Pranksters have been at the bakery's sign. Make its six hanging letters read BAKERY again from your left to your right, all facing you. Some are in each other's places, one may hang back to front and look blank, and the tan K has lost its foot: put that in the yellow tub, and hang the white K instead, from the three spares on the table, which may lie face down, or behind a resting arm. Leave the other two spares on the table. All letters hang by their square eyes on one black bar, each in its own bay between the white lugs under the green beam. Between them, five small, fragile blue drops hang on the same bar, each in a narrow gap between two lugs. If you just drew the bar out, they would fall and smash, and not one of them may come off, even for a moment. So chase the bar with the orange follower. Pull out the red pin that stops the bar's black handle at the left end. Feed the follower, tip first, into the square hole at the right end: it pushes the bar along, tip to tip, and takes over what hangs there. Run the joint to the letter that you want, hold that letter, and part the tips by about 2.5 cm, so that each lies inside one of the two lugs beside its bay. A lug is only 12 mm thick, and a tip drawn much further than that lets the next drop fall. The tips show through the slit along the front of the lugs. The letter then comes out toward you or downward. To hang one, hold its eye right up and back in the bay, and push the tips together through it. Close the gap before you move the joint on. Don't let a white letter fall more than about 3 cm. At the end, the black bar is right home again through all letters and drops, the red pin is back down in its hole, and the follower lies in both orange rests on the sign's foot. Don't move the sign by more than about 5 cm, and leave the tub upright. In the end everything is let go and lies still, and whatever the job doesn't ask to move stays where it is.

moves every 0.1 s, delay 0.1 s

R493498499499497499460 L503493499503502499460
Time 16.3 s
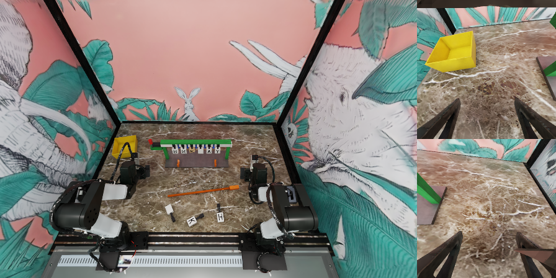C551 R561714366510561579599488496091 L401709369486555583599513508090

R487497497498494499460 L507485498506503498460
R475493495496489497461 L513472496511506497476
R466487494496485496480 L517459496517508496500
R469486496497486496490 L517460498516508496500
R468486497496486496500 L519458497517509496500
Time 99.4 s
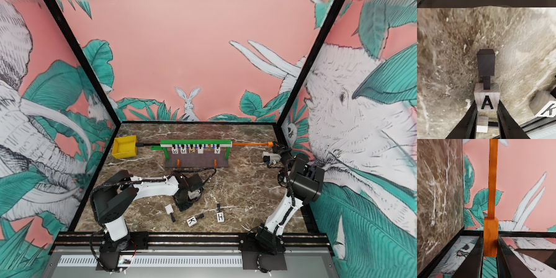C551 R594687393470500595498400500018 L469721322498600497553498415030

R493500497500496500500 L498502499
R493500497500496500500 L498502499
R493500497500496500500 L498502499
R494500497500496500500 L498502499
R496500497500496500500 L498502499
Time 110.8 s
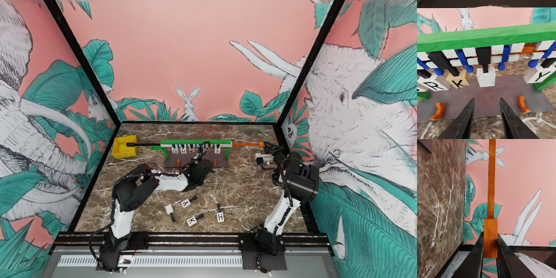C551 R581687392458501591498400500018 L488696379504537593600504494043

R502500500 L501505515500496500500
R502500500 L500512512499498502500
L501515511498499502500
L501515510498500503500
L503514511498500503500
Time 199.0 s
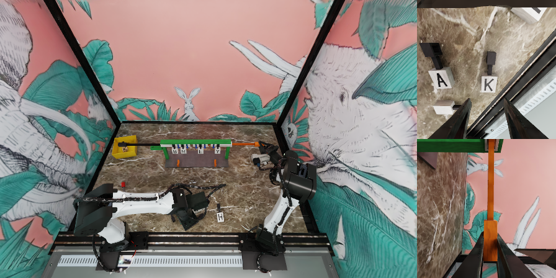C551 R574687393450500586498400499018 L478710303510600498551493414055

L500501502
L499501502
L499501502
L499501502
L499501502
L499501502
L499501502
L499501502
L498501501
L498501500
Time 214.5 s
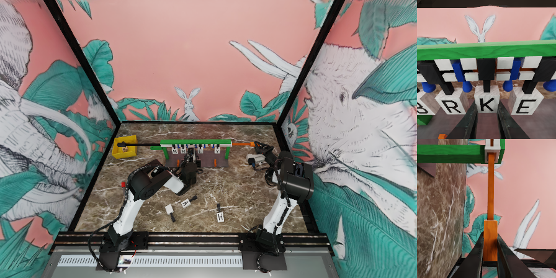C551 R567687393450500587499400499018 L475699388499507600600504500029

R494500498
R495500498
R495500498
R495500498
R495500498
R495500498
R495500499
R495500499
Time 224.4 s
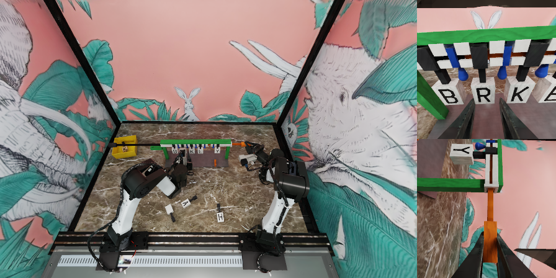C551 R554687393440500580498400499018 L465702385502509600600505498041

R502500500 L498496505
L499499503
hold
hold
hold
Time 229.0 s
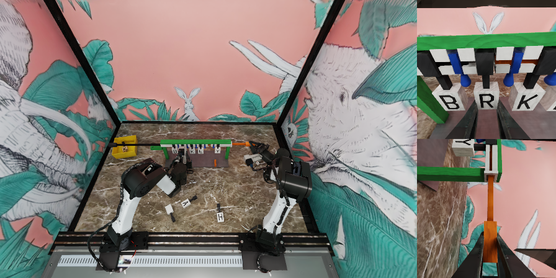C551 R560686393439500580498400498018 L464701387501508600600504499030

R502501503
R501501503
R501501502
R502501502
R502501502
R501501502
R501501502
R501501502
R502501502
R502501502
R503501500
R504501497
R504501497
R504501498
R504501498
R503501498
R503501498
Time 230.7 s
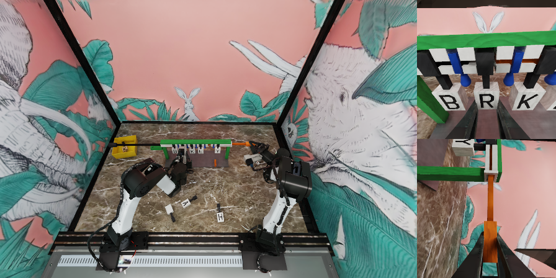C551 R561686393439500580498400498018 L464701387501508600600504499030

R502501498
R502501498
R502501498
R502501498
R502501498
R502501498
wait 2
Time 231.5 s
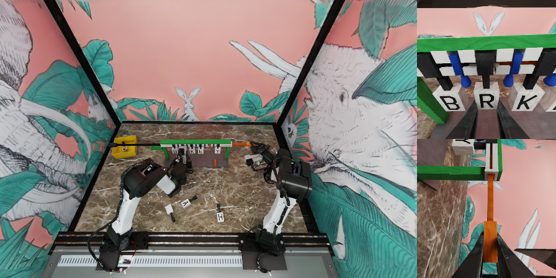C551 R561687392440500580498400499018 L464701387501508600600504499030

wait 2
L501503493499501502500
L501505486498502503500
L501505473496504504500
L501503465496506504500
L503499460494508506500
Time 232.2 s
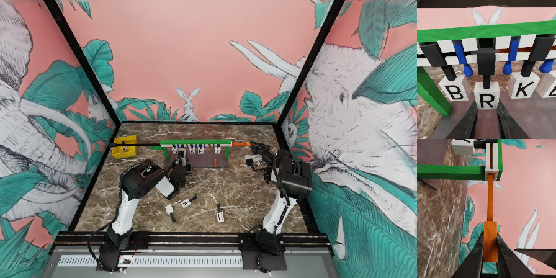C551 R562687392441500581498400498018 L463702381504512599600507495030

L505499460491509508500
L506502467487510511500
L507507473483510514500
L505516477479510517500
L504525475475511520500
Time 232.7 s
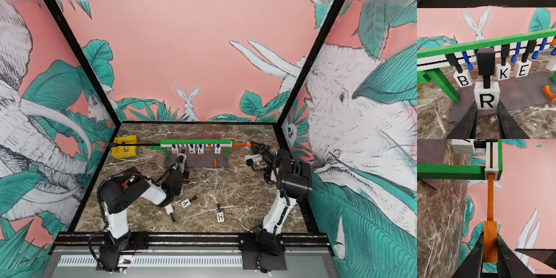C551 R562687392441500581498400498018 L464696370513521597598513484030

L502531473473511521500
L501531473472511520500
L500528472471511519500
L498526471471511518500
L496525469470510517500
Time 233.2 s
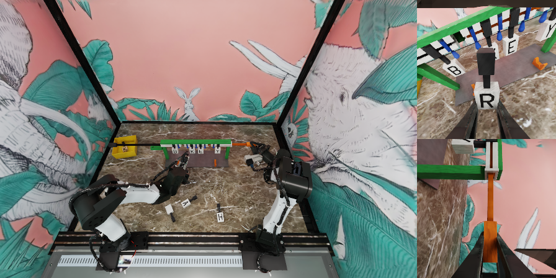C551 R562687392441500581498400499018 L465699363518548586591525467030

L493526467470510517500
L490525466469509516500
L487522465469508515500
L485519464468507514500
L482516464468506514500
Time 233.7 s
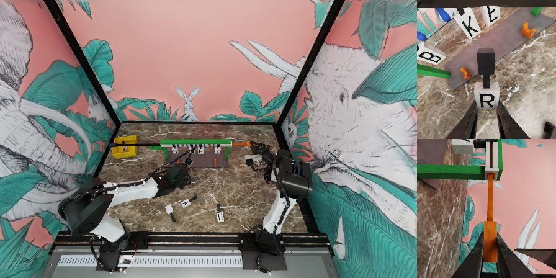C551 R562687392441500581498400499018 L465703354517577561581524446030

L481515463468505514500
L479514461467505514500
L478515460466504514500
L475518460465504514500
L475518460466503514500
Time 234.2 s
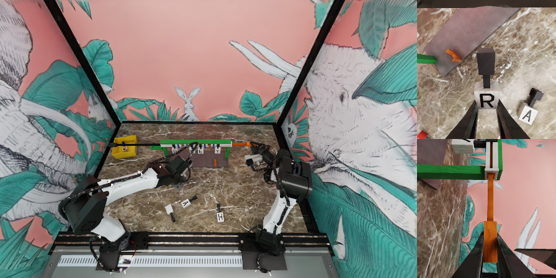C551 R562687392441500581498400499018 L462703348512593536577514438030

L475515460467503513500
L478516464470503511500
L480518467473503510500
L483526473479502509500
L488529478484502507500
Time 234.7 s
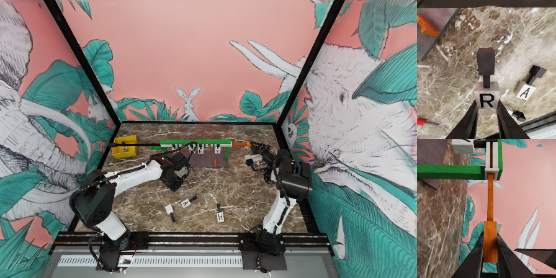C551 R562687392441500581498400499018 L457707341504600508575502434030

L490529482488502506500
L490525484490501505500
L490523487492501505500
L491521489493500505500
L491521488493500505500
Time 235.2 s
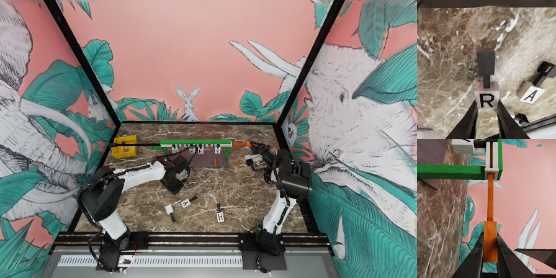C551 R562687392441500581498400499018 L456714339503600502574499433030

L490521488492500505500
L490519487492500505500
L490519488493500505500
L490520487493501506500
L490518486493501506500
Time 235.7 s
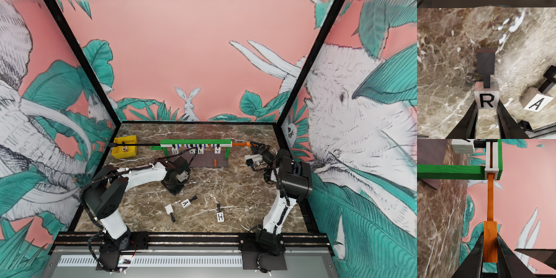C551 R562687392441500581498400499018 L456718339504600502575499433030

L490516487492501506500
L489512486493501506500
L489511486493501506500
L489511486493501506500
L489511486492501506500
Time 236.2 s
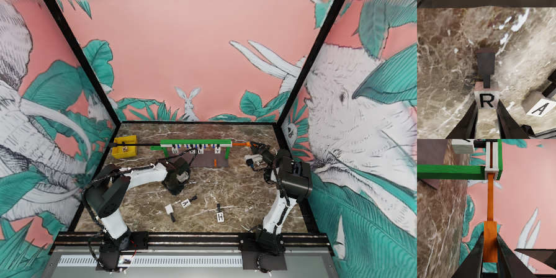C551 R562687392441500581498400499018 L457719339504600502575499433030

L489510486492501506500
L489510485492501506500
L489510486492500506500
L489510486492500506500
L489510485492500506500
L489510485492500506500
L489510485492500506500
L489510485492501506500
L489510485492501506500
L490509486493500505500
L490507488494500505500
L491507488494500505500
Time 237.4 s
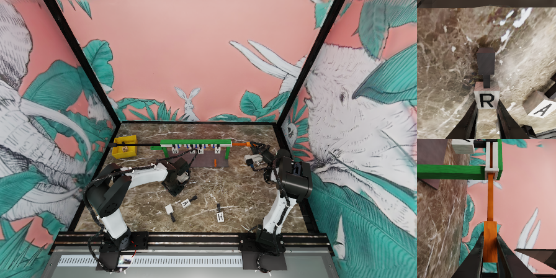C551 R562687392441500581498400499018 L456720339503600501574499433030

L491507488494500505500
L491507488494501505500
L491507488494501505500
L491507488494501505500
L491507488494500505500
L491507488494500505500
L492506490495500504500
L492505490495500504500
L492505490495500504500
L492505490495500504517
L492505490495500504517
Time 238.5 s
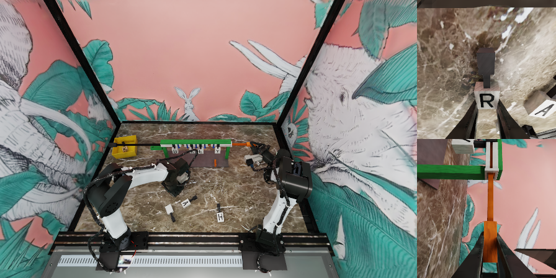C551 R562687392441500581498400499018 L456720338502600500574499433033

L493505491495500504511
L494504492496500503500
L496502495
L497502495
L497502495
L497502495
L497494495
L497486495
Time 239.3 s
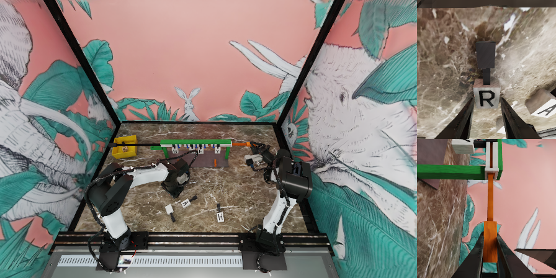C551 R562687392441500581498400499018 L455721337500600497575498433046

L500472495499501500510
L506459498501502498510
L516455494506507494506
L523459488508510492500
L527471478509514491500
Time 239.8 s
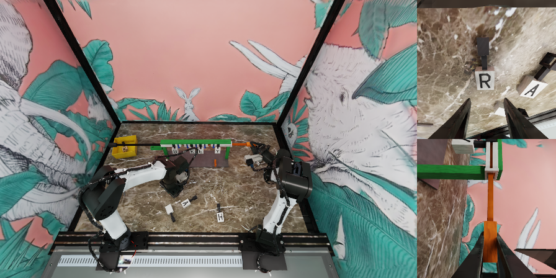C551 R562687392441500581498400499018 L457711335501600499571498430055

L528479477509515490500
L525485479509513490500
L525486485509511489500
L519488493507507491500
L518493496506506492500
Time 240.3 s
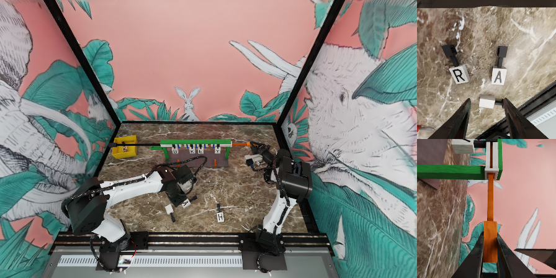C551 R562687392441500581498400499018 L464706325509599505559499419055

L517497496505506494500
L515498496504506495500
L513499498503504496500
L509501502502502498500
L508504502
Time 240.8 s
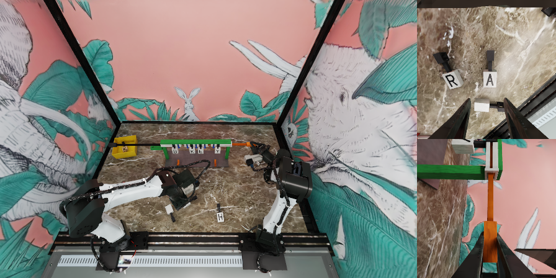C551 R562687392441500581498400499018 L468706323513599507554499416055

L507507501500502500500
L507506501
L506506501500501500500
L506505502500501500500
L506503502
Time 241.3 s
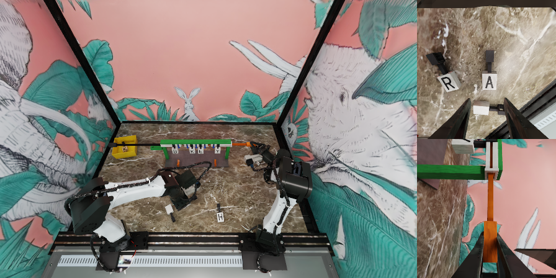C551 R562687392441500581498400499018 L468709323510599505554499416055

L507500502
L508497503502501498500
L508496503502501497500
L508497503502501497500
L508497503502501497500
L507496503502501498500
L507496503502501498500
L507497503502501498500
L507497503502501498500
L507497503502501498500
L507497503502501498500
L507496503502501498500
L506497503
L506497503
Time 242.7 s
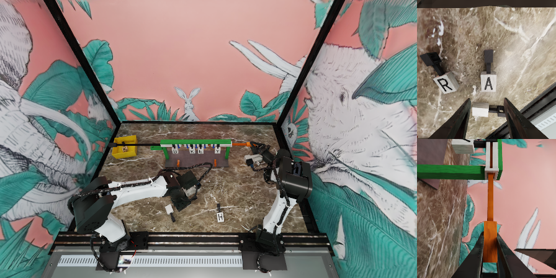C551 R562687392441500581498400499018 L469711322509599504553499415055

L505497504
L505497503
L505496504
L505496504
L505497504
L504497503
L504497503
L504497503
L504497503
L504497503
L503503502500501501500
L502510500498501503500
L500516499496501505500
L498518497496502506500
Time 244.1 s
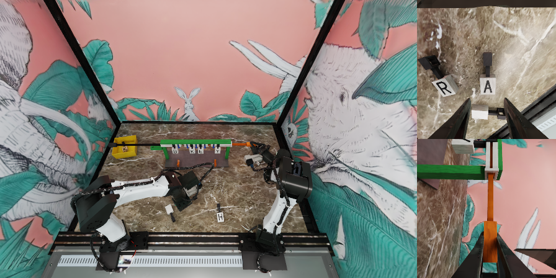C551 R562687392441500581498400499018 L470713323507600503553499415055

L498514498497502505500
L499511499498501504500
L500509500498501503500
L500509500498500503500
L499508500498500503500
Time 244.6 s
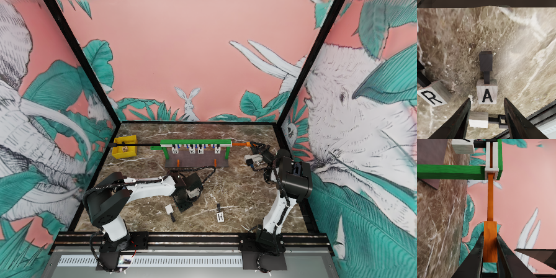C551 R562687392441500581498400499018 L470718322502600499552498414055

L499508500498500503500
L499508499498500504500
L499506499498500503500
L498503499
L497501499
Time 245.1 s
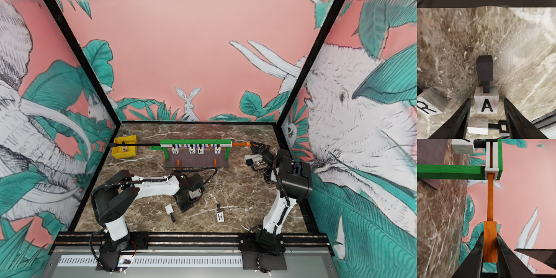C551 R562687392441500581498400499018 L470721323499600498552498414055

L497500499
L497500499
L497500499
L496501498
L496501498
L496501498
L496501498
L496501498
L496501498
L496501498
L496501498
L496501499
L497501499
L498501499
hold
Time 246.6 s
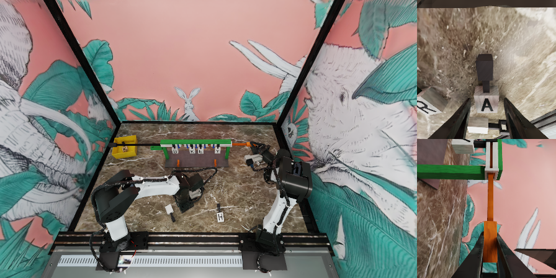C551 R562687392441500581498400499018 L470721322498600497552498414055

hold
L499500500
L500500501
L500500501500500500460
L501500501500500500460
L501500501500500499463
L501500500500500499472
L501500500500500500472
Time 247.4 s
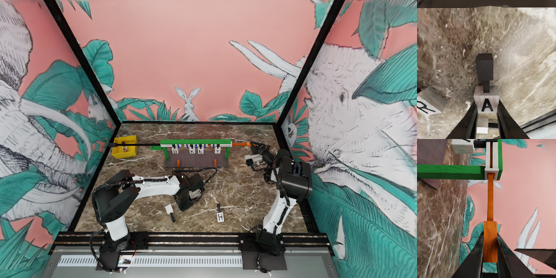C551 R562687392441500581498400499018 L470721322498600497552498414029

L501500500501500500472
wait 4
L501491501
L501482501
L501469503502500498490
L502458505504499497490
L504461509509498494490
L505470513514497492490
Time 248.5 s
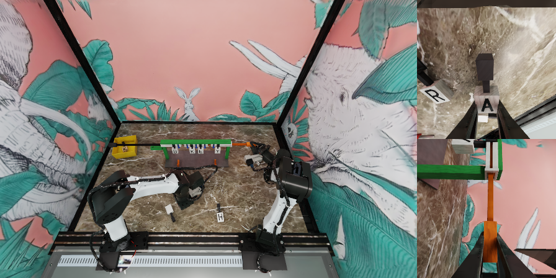C551 R562687392441500581498400499018 L471714323499600498552499414029

L505483518518496491490
L507491521521495489490
L509494525524493488490
L512492530526492485490
L514488534528491483490
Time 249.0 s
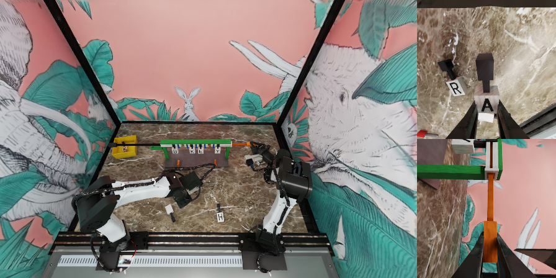C551 R562687392441500581498400499018 L470711328508598520555512418029

L515486537528491482490
L515484538528490482490
L515482539529490481490
L513479539529489480490
L511476539529488479490
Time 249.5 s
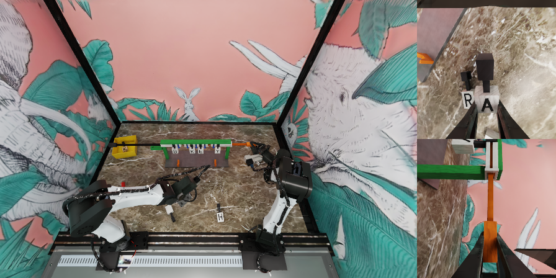C551 R562687392441500581498400499018 L470712335516588544564525427029

L510473540529487478490
L509471541529487477490
L507470541529486477490
L504469541529485477490
L501471541528484477490
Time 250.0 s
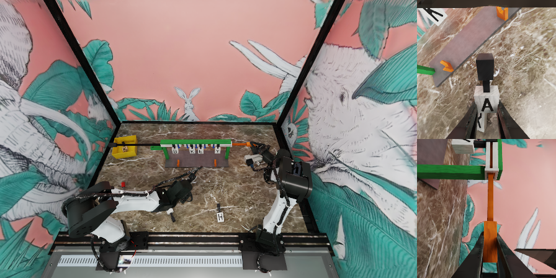C551 R562687392441500581498400499018 L470710345523567570577532444029

L498472539527484477490
L496471538527484476490
L495468537527485476490
L493467535526485476490
L491466534526485476490
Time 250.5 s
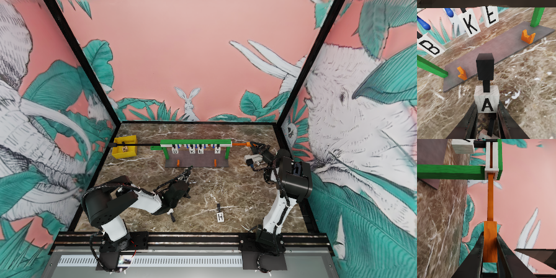C551 R562687392441500581498400499018 L466711354520548585588529463029

L492465537525485477490
L492466540523486478490
L496465542520487481490
L501463540518490483490
L503466534515492487490
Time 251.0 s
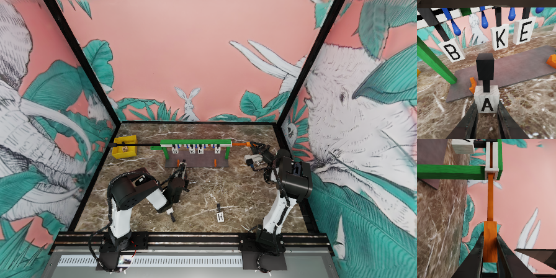C551 R562687392441500581498400499018 L463710366512529595597519482029

L501473522511495490490
L499479518509495493490
L499482516508496494490
L499483517508496494490
L499483516507496494490
